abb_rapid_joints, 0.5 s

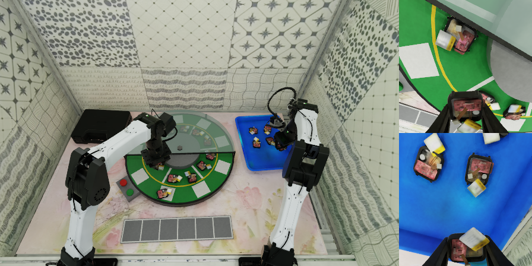R joints -18 138 130 -77 -6 -43, 468 -446 77, 9 6 -99, 43 -91 -1, 42. L joints -32 123 110 -78 -1 -61, 354 92 101, -3 2 -100, 49 -87 -3, 37. Camera -110 -61 874, 63 -1 -77, -1 -100 1
T_ROB_R: MoveAbsJ [-18.4,138.1,130.2,-77.1,-5.5,-43.4], vmax, fine, tool0;
T_ROB_R: g_MoveTo 42.3;
T_ROB_L: MoveAbsJ [-31.6,122.9,110.5,-78.4,-0.7,-60.8], vmax, fine, tool0;
T_ROB_L: g_MoveTo 37.2;

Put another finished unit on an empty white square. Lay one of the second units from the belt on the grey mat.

T_ROB_R: MoveAbsJ [-18.4,137.8,130.5,-77.5,-5.3,-43.0], vmax, fine, tool0;
T_ROB_R: g_MoveTo 24.0;
T_ROB_L: MoveAbsJ [-31.6,121.6,110.3,-78.4,-0.4,-60.7], vmax, fine, tool0;
T_ROB_L: g_MoveTo 18.5;
